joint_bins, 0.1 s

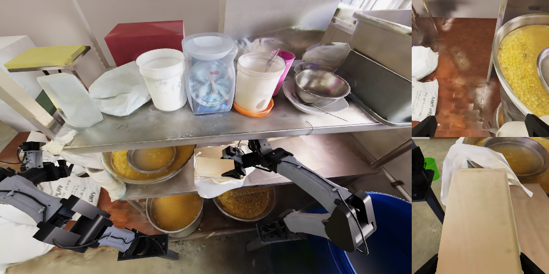R joints 22 72 55 -31 -49 -43, 238 -70 214, 11 87 -48, 99 -11 2, 76. L joints 64 90 96 -61 50 47, 274 583 307, 84 -1 -54, 0 -100 2, 92. Camera -101 26 827, 65 -4 -76, -9 -100 -2

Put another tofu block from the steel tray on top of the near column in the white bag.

128 128 127 129 128 128 204 128 128 128 128 128 128 255
